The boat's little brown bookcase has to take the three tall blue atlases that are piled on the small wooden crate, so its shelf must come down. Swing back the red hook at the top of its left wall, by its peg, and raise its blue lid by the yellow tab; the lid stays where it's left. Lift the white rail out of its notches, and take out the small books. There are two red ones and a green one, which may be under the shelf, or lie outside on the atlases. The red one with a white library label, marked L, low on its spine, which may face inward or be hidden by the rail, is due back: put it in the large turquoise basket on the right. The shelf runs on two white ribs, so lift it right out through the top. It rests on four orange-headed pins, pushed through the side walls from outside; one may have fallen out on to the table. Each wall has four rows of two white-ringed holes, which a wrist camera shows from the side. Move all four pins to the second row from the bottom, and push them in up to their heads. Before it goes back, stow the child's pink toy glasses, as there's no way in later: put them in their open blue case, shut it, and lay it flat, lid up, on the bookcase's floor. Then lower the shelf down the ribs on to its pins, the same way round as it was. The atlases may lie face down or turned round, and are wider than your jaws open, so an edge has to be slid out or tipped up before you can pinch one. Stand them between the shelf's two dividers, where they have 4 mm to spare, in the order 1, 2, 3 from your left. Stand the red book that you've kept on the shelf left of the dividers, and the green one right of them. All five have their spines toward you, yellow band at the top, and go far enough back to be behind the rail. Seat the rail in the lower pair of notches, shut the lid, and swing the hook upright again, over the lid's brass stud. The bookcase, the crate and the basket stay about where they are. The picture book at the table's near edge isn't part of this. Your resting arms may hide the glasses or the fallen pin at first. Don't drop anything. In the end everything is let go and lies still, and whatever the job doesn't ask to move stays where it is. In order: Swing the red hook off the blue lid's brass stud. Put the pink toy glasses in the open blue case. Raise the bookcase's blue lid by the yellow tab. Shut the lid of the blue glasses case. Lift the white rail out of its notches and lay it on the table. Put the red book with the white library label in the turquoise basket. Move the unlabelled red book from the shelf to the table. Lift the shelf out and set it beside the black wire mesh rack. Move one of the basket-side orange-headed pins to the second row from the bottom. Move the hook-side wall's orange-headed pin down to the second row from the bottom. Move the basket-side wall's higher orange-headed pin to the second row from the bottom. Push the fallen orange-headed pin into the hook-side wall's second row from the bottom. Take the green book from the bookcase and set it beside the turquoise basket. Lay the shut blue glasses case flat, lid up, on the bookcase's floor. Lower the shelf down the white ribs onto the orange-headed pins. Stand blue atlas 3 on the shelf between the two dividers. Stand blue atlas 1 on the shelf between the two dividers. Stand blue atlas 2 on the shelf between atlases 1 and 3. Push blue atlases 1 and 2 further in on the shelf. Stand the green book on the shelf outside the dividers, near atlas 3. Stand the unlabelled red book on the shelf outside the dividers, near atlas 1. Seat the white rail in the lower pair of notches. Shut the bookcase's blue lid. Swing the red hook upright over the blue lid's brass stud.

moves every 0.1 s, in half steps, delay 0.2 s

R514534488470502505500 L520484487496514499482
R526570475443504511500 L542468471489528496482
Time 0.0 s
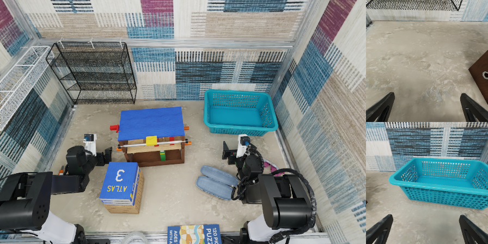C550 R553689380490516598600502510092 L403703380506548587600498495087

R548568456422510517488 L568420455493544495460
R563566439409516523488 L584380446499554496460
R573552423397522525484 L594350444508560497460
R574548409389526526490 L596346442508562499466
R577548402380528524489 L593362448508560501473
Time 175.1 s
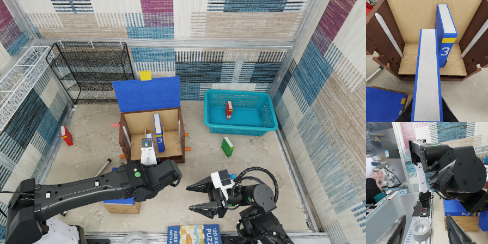C550 R501647302402486490487517598055 L467670348488558580599502513024

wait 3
L507498521502506498490
L511500541501508496490
L508510560501510496490
L503524568500510498490
L497532569496510501490
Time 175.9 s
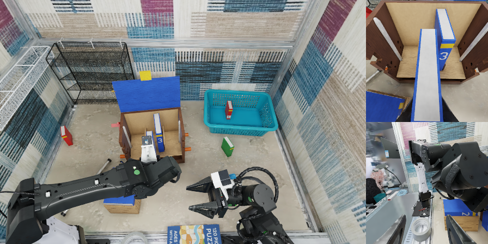C550 R501647302402486490487517598055 L467669354489557581599500514024

L495530570496510501490
L492522564496510499490
L491516556498510498490
L490510538497508496490
L485508523499506496490
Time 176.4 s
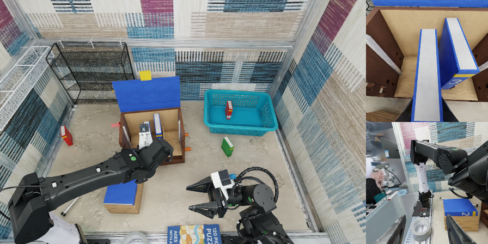C550 R501647302402486490487517598055 L462672367487558581599501515024

L489510510498506498490
L492508503
L500506500
L504506501
L504506501
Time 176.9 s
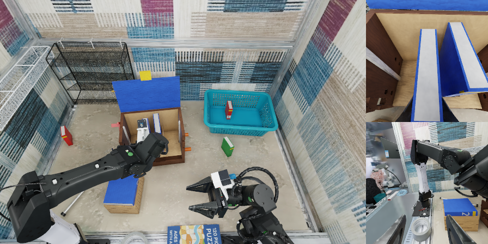C550 R501647302402486490487517598055 L461673370488558580599501514024

L504506501
L504506501
L504506501
L504506501
L504506501
L504504499
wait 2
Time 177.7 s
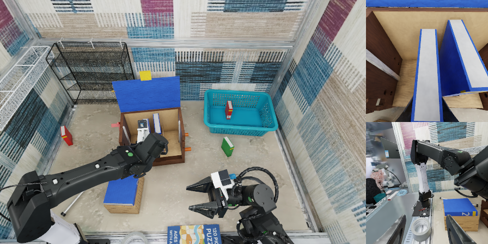C550 R501647302402486490487517598055 L461674370489558580599501513024

hold
hold
hold
L500498498500500498515
L500498498500500500515
L500498498500500500514
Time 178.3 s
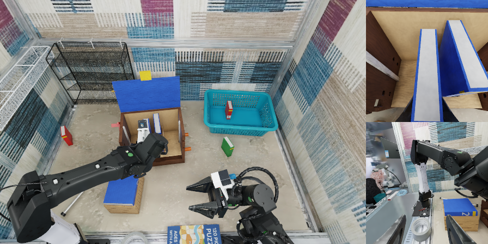C550 R501647302402486490487517598055 L462674370490558581599500513031

hold
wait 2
L495500468498500502500
L492502437495502507500
L484506413483520521500
L480508404473538533500
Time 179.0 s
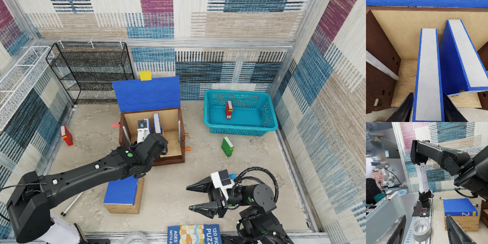C550 R501647302402486490487517598055 L461674368490559580599501511038

L450518419461564547510
L432530428451586559510
L417538428447602561512
L417538426447612559507
L424542417448622553512
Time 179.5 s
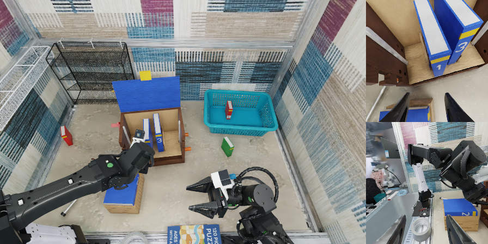C550 R501647302402486490487517598055 L452673354502572569595520476051

L427542411449628545509
L427534415455630536511
L430522418460632527507
L435528423462628516500
L442534430462622506500
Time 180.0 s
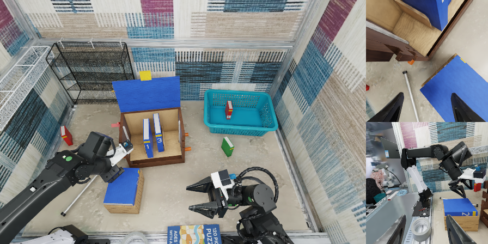C550 R501647302402486490487517598055 L429678342516591537549525417068

L460558431461604496500
L475574431460586490500
L495560444467560487500
L505546455474540488500
L512522472484524488500
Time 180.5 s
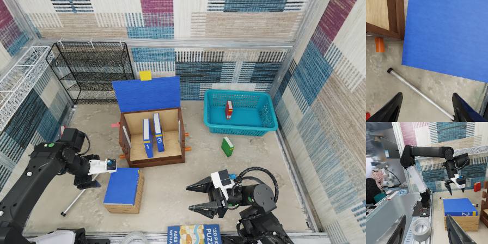C550 R501647302402486490487517598055 L418689334525597508504507400069

L513510478486514490500
L511506482488506490500
L511506482487504492500
L511506482487502492500
L511506482487502492500
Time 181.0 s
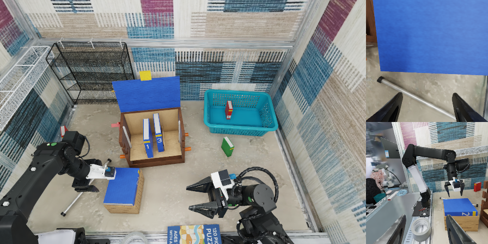C550 R501647302402486490487517598055 L418690333526596505496506400069

L510506484489500492500
L508502487491500495500
L505500491495500497500
L501500494
hold
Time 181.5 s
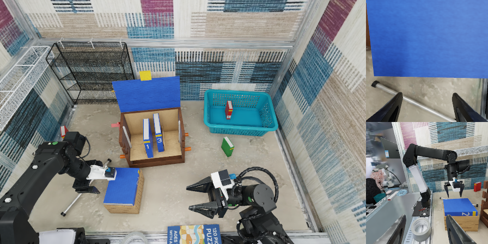C550 R501647302402486490487517598055 L419691332530596500496502400069

hold
hold
hold
R488514512529508501500 L518506501502496500500
R477528522555516503500 L537510504502494500500
R461554535585524500500 L549506504504494499500
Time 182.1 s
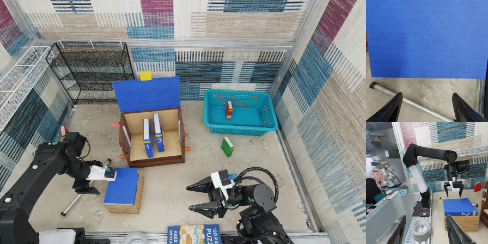C550 R500648302402485490488511599055 L420692330530595499496500400069

R452574544605532499500 L554498509506492501500
R449592547619536495500 L551494512508492501500
R447596547628540491500 L549492512508492501500
R448588543632538487500 L542496511506494501500
R452582540635536484500 L536498510504496501500
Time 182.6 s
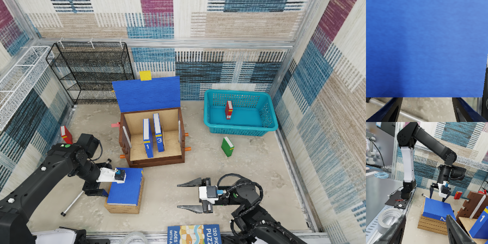C550 R491662308400493496499463593055 L430693329530595497495498400069

R452570540635532482500 L522498513506494501500
R452566540632528478500 L512498514506494501500
R449550537628524479500 L505498517506494501500
R445536537624520480500 L505498515506496501500
R442524532605514485500 L505498515506498501500
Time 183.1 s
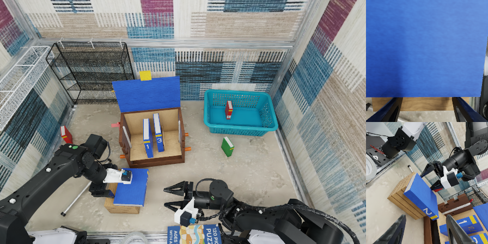C550 R479684315401511510495412548055 L434693328530595496496497400069

R443518525587510488500 L505498515506498501500
R456512515556504493500 L504498513506498501500
R465508510530502497500 L502498512
R481496507515500504500 L499498508
R490492500509498505500 L499498504
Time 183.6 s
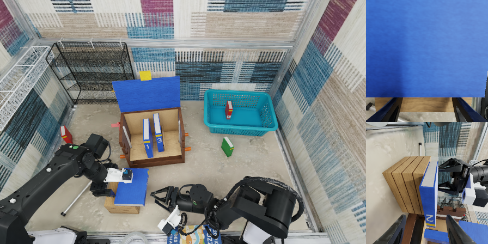C550 R469693320404518520483402507055 L434693330530595498497499400069

R497490496507496505500
R499488494505496505500
R499488494505496505500
R499488494505496505500
R499490494505496505500
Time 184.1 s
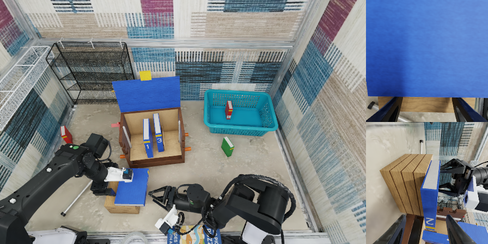C550 R468693321404517521483402505055 L434693330530595499497500400069

R499494494
R501500496
R501504494
R501506496
R503506495
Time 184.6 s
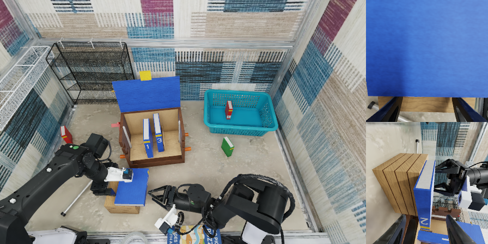C550 R467691321403514521486401503055 L434693330530595499497500400069

R503506495
R502506498
R502504500
hold
hold
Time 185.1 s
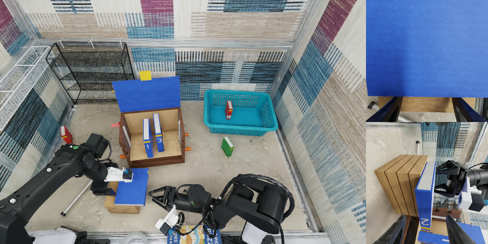C550 R468692320403515520486401503055 L434693330530595499497500400069

R476506504 L472480501498492502500
R451510508500498500500 L445464499496484503500
R433508511 L468442503493446505500
R432496515 L506432501487412508500
R458488513503502506500 L569434499485386507493
R478488512501504504500 L600442502483366505493
R492492511501504504460 L610448502484356503492
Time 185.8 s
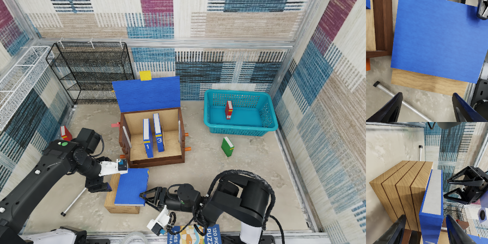C550 R458695320403516516484401503055 L434681331526596507526500403066

R494492511501504504460 L614448506488348500495
R493492509500504502464 L623446506493344497495
R499514508495504495475 L628442503499342494500
R499514508495504495475 L630442503504344489500
R499512508495504495476 L630444503508346487500
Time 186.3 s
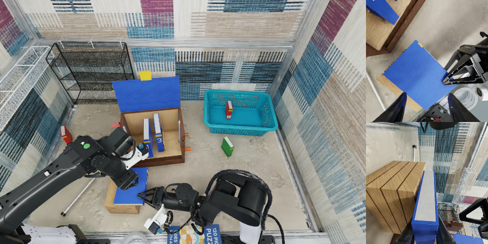C550 R457692320402512516488401501025 L460669329519597517582494443056

R522510511494508489490 L618452503510364484500
R547506513493510483490 L600462504510382484500
R583510515504524473490 L566480507509414490500
R611514520515538465490 L532496511506444497500
R621512521536556448490 L506506513505464503500
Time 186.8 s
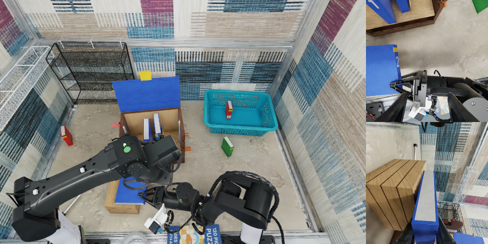C550 R461691321403516520484401502025 L484659325515594529599485496056

R621508521554570432490 L496510515505478505500
R600490516562566419490 L494512513505486505500
R587476522563560415490 L496512513505492505500
R570486531558552406490 L498512512505494507500
R555486529553542404490 L498512512505496507500
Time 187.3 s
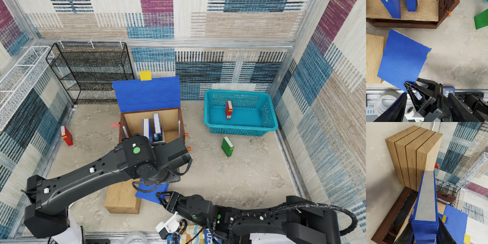C550 R480685321427536558446417485025 L485658326512594531598484510056

R551496524546532407490 L500512510503496506500
R548502521542526408490 L499510506
R548500519537522417490 L501506504
R541492514536518421490 L500504502
R543486513533518430490 L500504500
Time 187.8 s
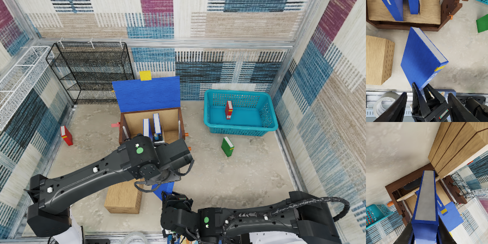C550 R484685322460550577411458481025 L484659328510594533598486511056

R544482511533516432490
R546480511532516438490
R546476511533516440490
R532478509527512455490
R519480507521508468490
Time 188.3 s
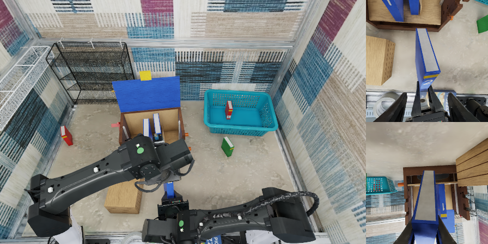C550 R488685323487550586401499485025 L484659328509594533598486511056

R515480506517504481490
R513478506514502488490
R511478506513500492490
R511478506511498492490
R509478505511498494490
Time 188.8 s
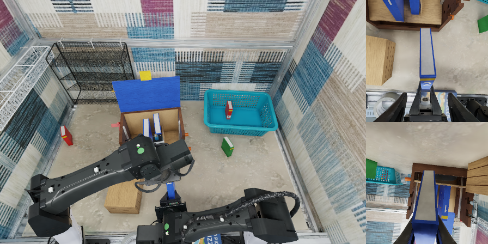C550 R489685323495547588401511489025 L484660328509594533598487511056

R507478505511498494490
R507480505509498494490
R505484503508500497490
R502488502
R500492500
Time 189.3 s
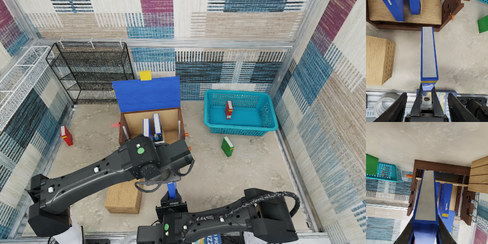C550 R490683323496543590402514489025 L484660328509594533598486511056

hold
hold
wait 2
L504524512501498506500
L508550523502496512500
L508554525502496510500
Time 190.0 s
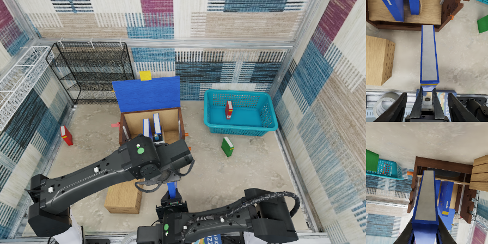C550 R490682323496542591402515489025 L485661328508594533599487511056

L510546523503498506500
L505518519
L503500516
L500494512
L498494511
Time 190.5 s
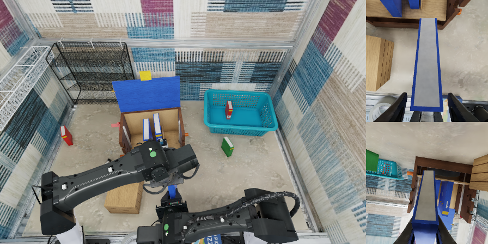C550 R490682323496542591402514489025 L486668329505595532599490512056

L495496509
L493494509
L493496509
L495496507
L496496503500502500460
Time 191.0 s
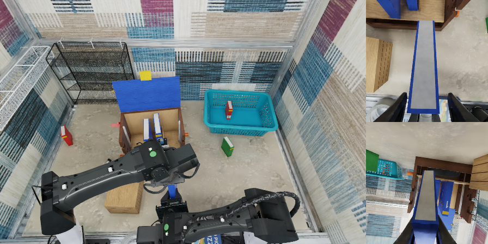C550 R490682323496542591402514489025 L486668330505594533599490513056

L498496500500502500460
L500496500500502500463
L500496500500502500476
L500496498500502500476
L500496498500502500476
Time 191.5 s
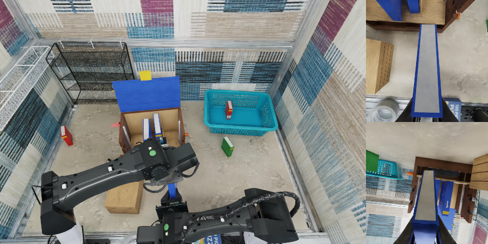C550 R490682323496542591401514490025 L486668331505594534599491512024

L500496500
L500496500
L500496500
hold
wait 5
R502502500500498498532
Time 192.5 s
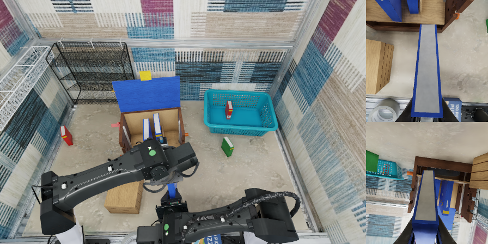C550 R490681323496542591401513490027 L486668331505594534599491512024

R502502500500498498532
R502504500500498498526
R502506500
R504508499
R504508499
R516492475500504498500
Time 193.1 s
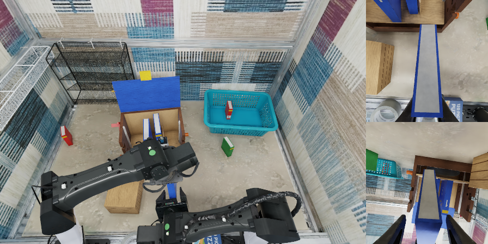C550 R490681323496542591402514489055 L486668331505594534599492510024

R526476451499508496500
R514470439500504498500
R503474443498502500500
R509490468497506496500
R512498488497508496500
